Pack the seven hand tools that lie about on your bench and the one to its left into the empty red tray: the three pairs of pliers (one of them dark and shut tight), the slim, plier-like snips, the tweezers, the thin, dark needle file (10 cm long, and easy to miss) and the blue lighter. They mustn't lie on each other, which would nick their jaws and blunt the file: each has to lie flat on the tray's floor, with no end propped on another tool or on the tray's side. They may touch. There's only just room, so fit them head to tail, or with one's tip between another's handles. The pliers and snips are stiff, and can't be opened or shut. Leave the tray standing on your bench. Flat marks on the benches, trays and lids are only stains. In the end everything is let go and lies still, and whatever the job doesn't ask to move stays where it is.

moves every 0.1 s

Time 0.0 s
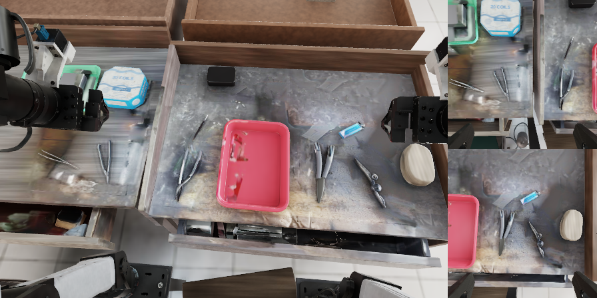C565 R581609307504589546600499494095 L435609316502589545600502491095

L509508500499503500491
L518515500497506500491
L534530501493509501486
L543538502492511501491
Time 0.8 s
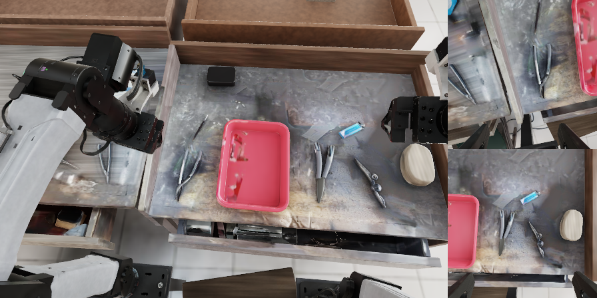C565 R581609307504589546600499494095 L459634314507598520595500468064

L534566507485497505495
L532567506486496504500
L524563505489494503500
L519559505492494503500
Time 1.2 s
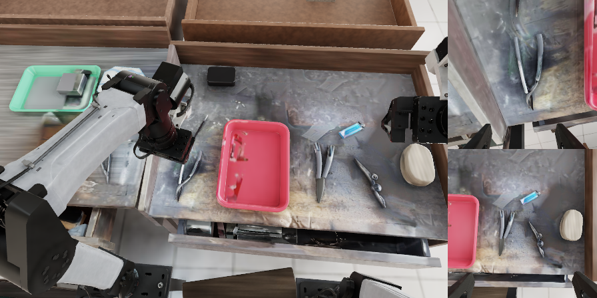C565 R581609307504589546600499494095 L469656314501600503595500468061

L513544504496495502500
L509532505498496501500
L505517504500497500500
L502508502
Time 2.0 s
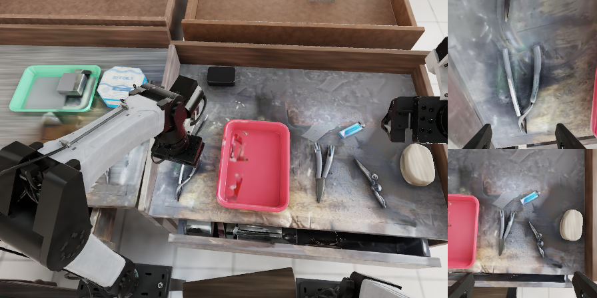C565 R581609307504589546600499494095 L473666317501600502596500471061

L498503495497499501500
L499503496
L499502497
L499501497
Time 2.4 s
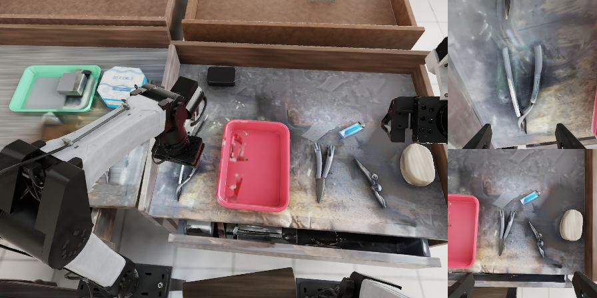C565 R581609307504589546600499494095 L472667316500600501596500472061

L499500497
L499500497
hold
hold
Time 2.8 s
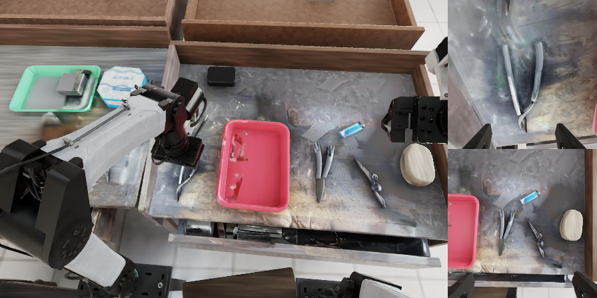C565 R581609307504589546600499494095 L472667316500600500596500472061

hold
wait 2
L501511499
L501521497500499500500
L501522498
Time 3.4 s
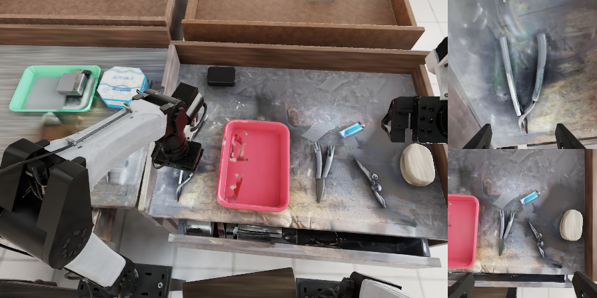C565 R581609307504589546600499494095 L471671313499600497596501472061

L503521504
L505518509504499499500
L505517509504499498500
L504515508504499498500
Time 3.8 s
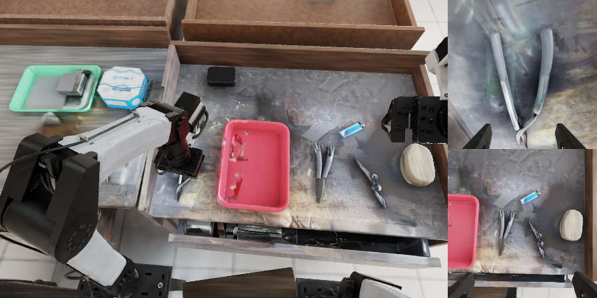C565 R581609307504589546600499494095 L471677313498600497596501472061

L504513508503500498500
L504511509503500499500
L503510508503500499500
L502510506503500499500
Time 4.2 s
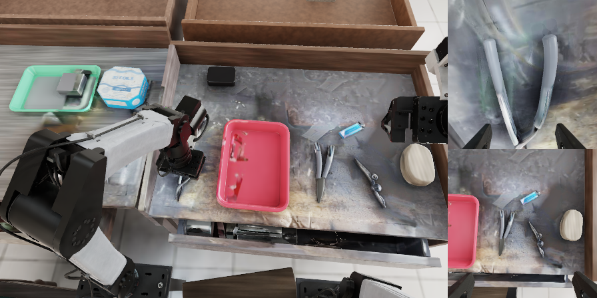C565 R581609307504589546600499494095 L472680313499600498596501472061

L502508506
L503507506
L503505507
L502504506
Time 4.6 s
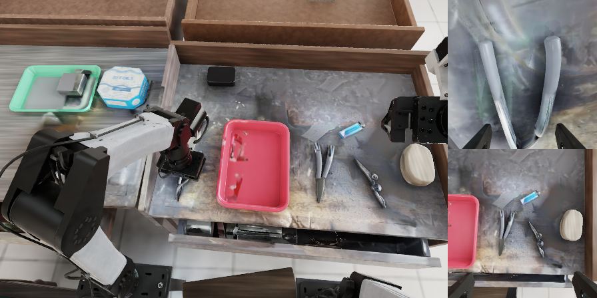C565 R581609307504589546600499494095 L472682313499600499596500472061

L502503505
L502502505
L502502504
L502502504
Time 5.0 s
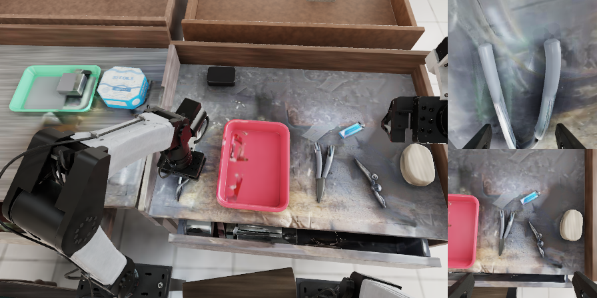C565 R581609307504589546600499494095 L472682314499600499596500472061

L501502503501500500464
L501501502501500500464
L500500501500500500481
L500500501500500500487
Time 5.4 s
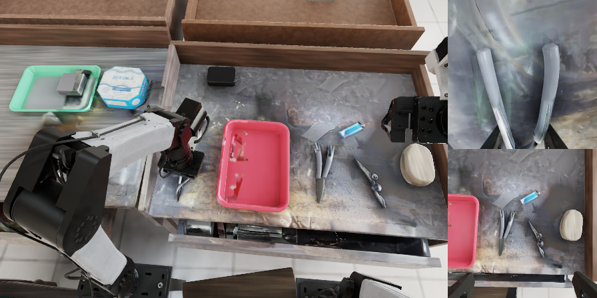C565 R581609307504589546600499494095 L472682314500600500596500472039

L500500500500500500487
L500500500500500500487
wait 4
R494511503498499500491 L500489501
R489522505496499500491 L501479501
R480543509491501501485 L509458504
R474556512488505501489 L517439508
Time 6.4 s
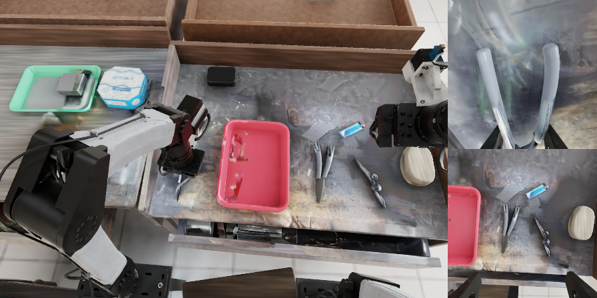C565 R576618308501592539600500497079 L473678315499600498596501472039

R474566514484511501485 L538436514
R478572516481516501490 L551443514
R484576515480521501485 L560466512
R486578513480523502490 L562489511496498502490
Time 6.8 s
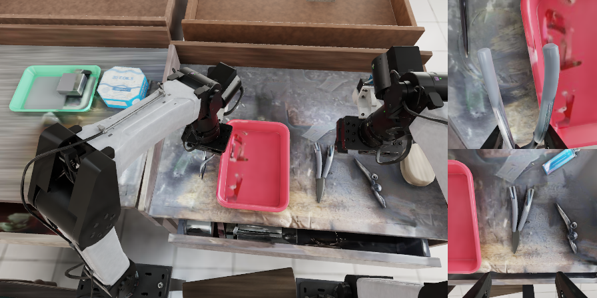C565 R567643312501599516599501487060 L493662323502600504595499469039

R489571509484521502495 L551508508495497503490
R491565507487519502500 L543514509496496502490
R494547505493514502500 L524514506498495501490
R495535504496510501500 L512513504500495500490
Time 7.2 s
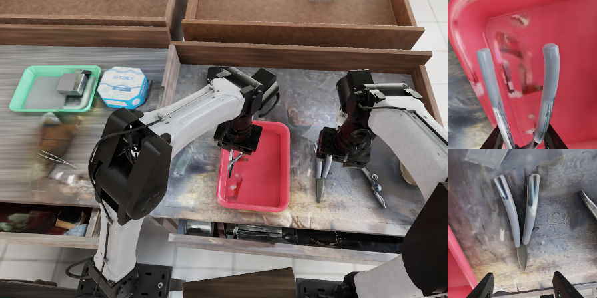C565 R565664314501600501596500471057 L507669324499600499595501469039

R496518503499506501500 L503505502501496499490
R497508501499504501500 L502500503501497499490
R498504499 L500498502
R498503496497501500500 L500497502
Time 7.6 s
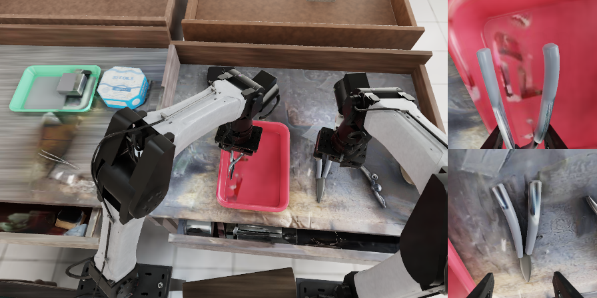C565 R564666315501600503595500467057 L507671325499600499596501472039

R498503495497501500500 L500497502
R498503495497501500500 L500497502
R498502495497501500500 L501497501
R499502495 L501497501
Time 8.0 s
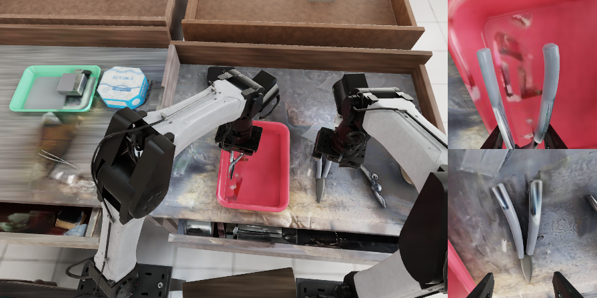C565 R564667315501600502594500466057 L507671325499600499596501472039

R499501495 L501497501
R500500496 L501497501
R500500497 L501497501
L500497501
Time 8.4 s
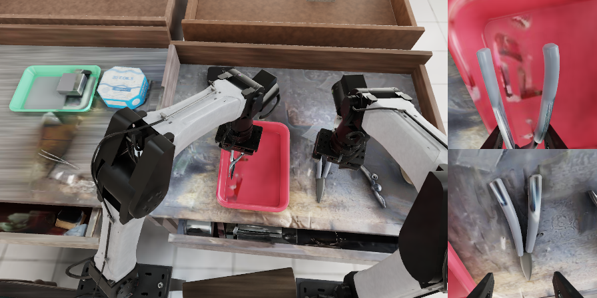C565 R564667314501600501594500466057 L508670325500600500596500472039

hold
hold
hold
hold
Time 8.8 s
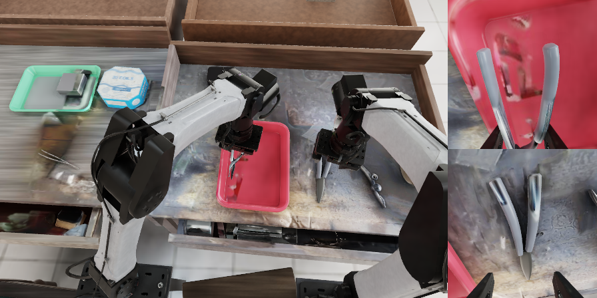C565 R564667314501600501594500466057 L507670325499600499596500472039

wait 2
R500512499 L500505500
R499525497 L501511499501499500490
R500533499 L501516499
R499531505 L500519499
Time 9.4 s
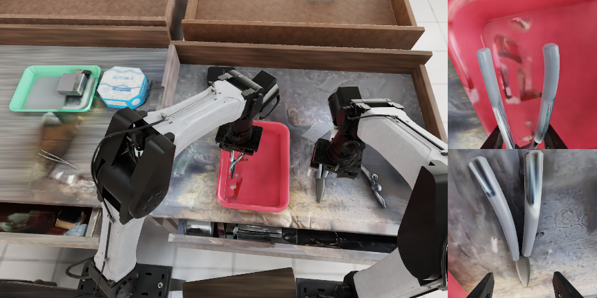C565 R564675310501600496594498466057 L508672325500600500596500473039

R500522511504500500500 L500516498
R500516513505500500500 L500516499
R500514512505500500500 L500516499
R500511509504500501500 L499515498
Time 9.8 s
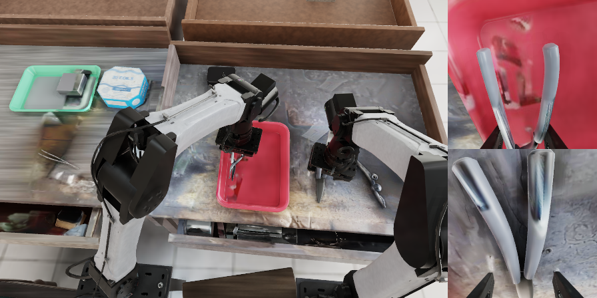C565 R564680311501600498594499466057 L508673325501600501596500473039

R499509507503500501500 L499516498
R500506507503500500500 L499517497
R500504507 L498519497
R500504505 L499519497
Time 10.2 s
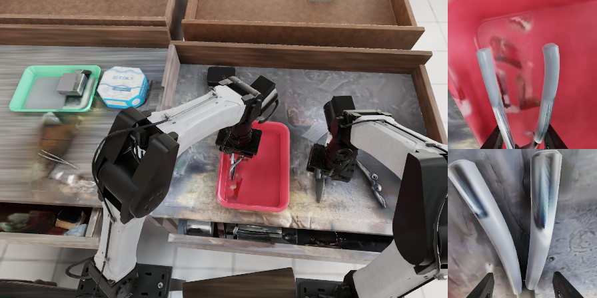C565 R564682312500600499594499466057 L508675325500600501596500473039

R500503505 L498519497
R500502504 L499518497
R500502504 L499518497
R500502504 L499517497
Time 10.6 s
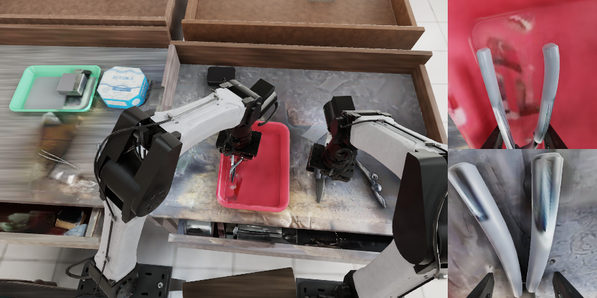C565 R564682313500600500594499466057 L508678325500600501596500473039

R500501503501500500464 L498515497
R500501502501500500464 L498514497
R500500501501500500481 L498512496
R500500501500500500491 L498512496
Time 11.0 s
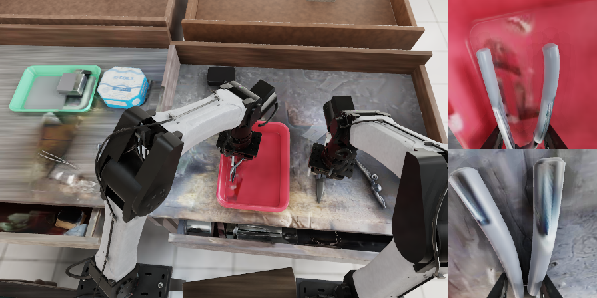C565 R564683313500600500594500466032 L508678325501600501596500473039

R500500501500500500491 L498512496
R500500501500500500491 L498511496
L498509497
L498505498
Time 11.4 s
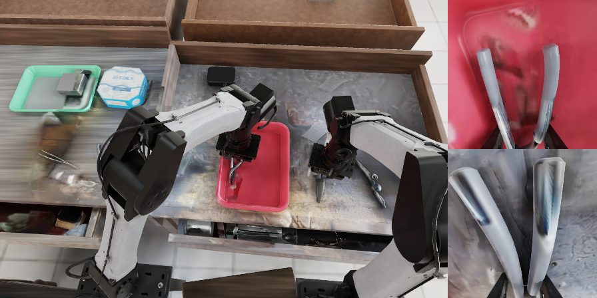C565 R564683313500600500594500466032 L507681325500600500596500474039

L499502500
hold
hold
hold
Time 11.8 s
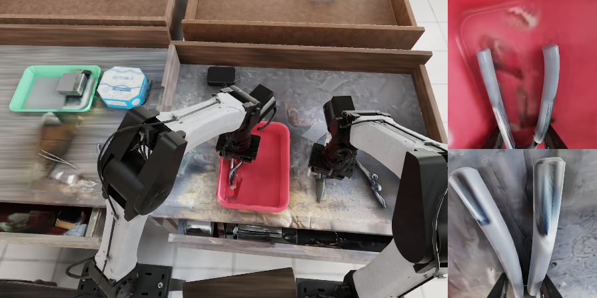C565 R564683313500600500594500466032 L507682325500600500596500474039

hold
L500499500500500500514
L500499500500500500506
hold
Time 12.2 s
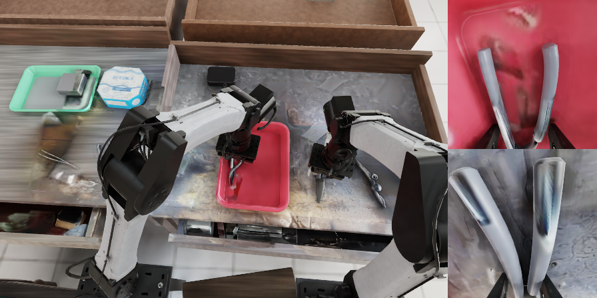C565 R564683313500600500594500466032 L507682325500600500596500474047

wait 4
L500491501501500499500
L501482502503500497500
L502471502505500496500
L503460502507500494500
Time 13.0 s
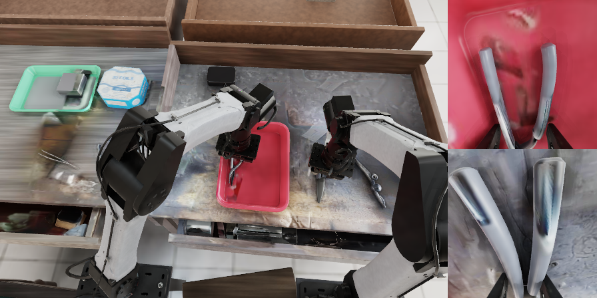C565 R564683313500600500594500466032 L508680325501600501596500474045

R499488501 L498453502506500495500
R499476501 L493452501504499496500
R486456504501498500490 L474456498502497498500
R474439505501497500490 L456458498501495499500
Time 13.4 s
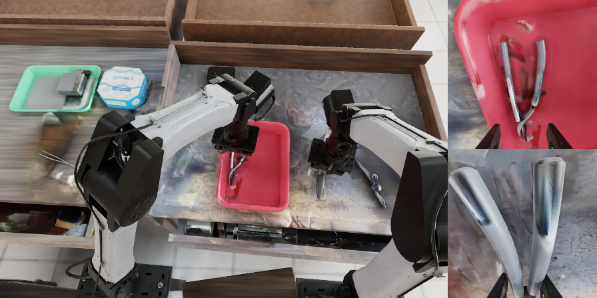C565 R561678315500600500595500468032 L505668325504600505597497476045

R452441507501495500490 L434463497500493500500
R438450507500495500490 L421470494499493501500
R430470505498496500490 L417481491498494501500
R429488504496498500490 L417488490497495501500
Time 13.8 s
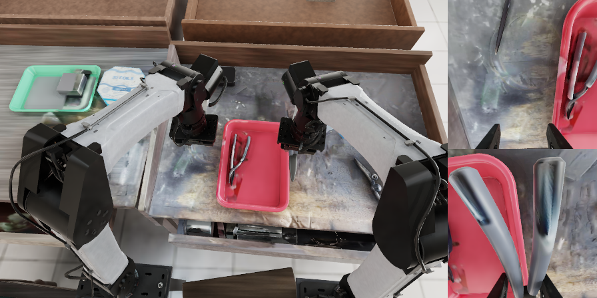C565 R539664323499600505598502478031 L479660326502600505599498489045

R439507503495501499490 L419492490497496501500
R449513503496502499490 L422494491498496500500
R471515502498504499490 L423495491498495500500
R488514502499505499490 L423496490498493500500
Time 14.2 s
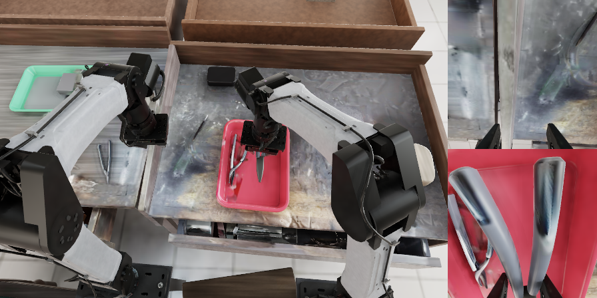C565 R522671324500600499598500480031 L451660325500600502600500503045

R499506501500505500490 L423497491499491500500
R502500502501504500490 L424498490499490500500
R503497500 L431500491499491500500
R504496499 L438502492499492500500
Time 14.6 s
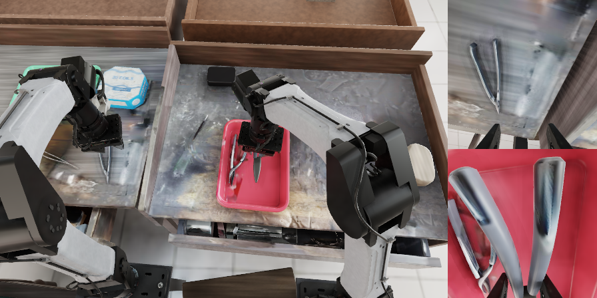C565 R521672324499600500597500478031 L426660323499600500598501521045

R504496498 L459507495500496499500
R504496498 L476513499
R504496498 L491509503501503499500
R504497498 L499506504501504500500
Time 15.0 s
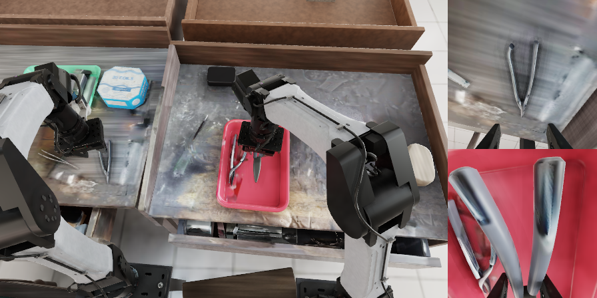C565 R521672324500600500597500477031 L417662322499600499597501526045

R504497498 L501504503501503499500
R503496498 L501503502
R502495499 L501503501
R501495499 L502503500
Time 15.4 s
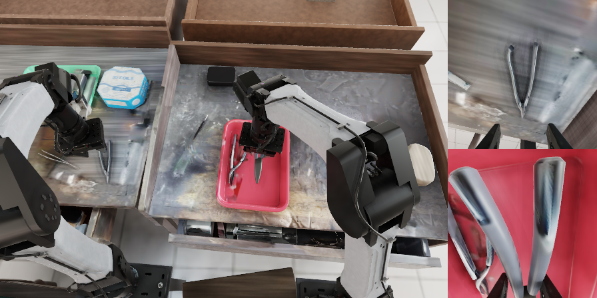C565 R521673324500600499597500476031 L417662322499600500597501525045

R501495500 L502503500
R500496500 L502503500
R500497500
hold
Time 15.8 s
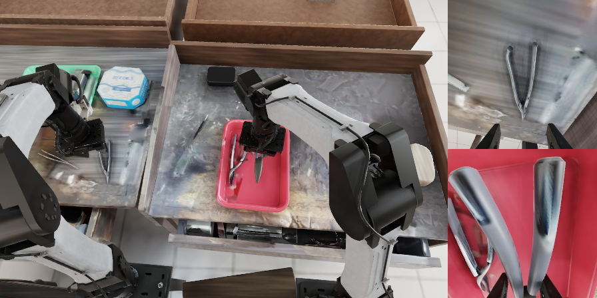C565 R522672324500600500597500476031 L417663322499600499597501523045

hold
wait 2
R501505498 L500512498
R502511496500501500490 L498525497
R501509497 L498522497
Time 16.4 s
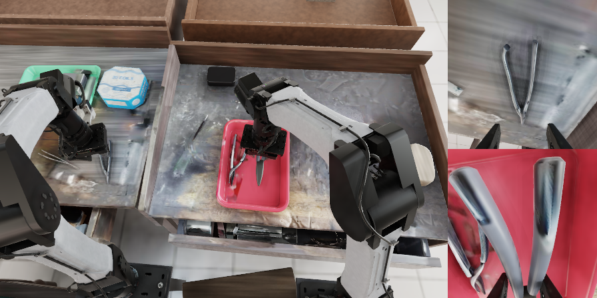C565 R523674322501600498597499476031 L417668320500600498597500523045

R499509502 L497522502
R496506506503501501490 L495518506503500501500
R496506507503501502490 L496518506503500501500
R497507506503501501490 L496517504
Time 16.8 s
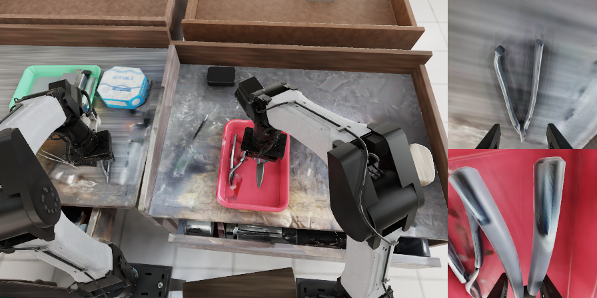C565 R523675322501600498597499475031 L417675320500600498598500522045

R497508505 L496514505
R497507504 L496510505
R497507505 L496507504
R497508505 L497505503
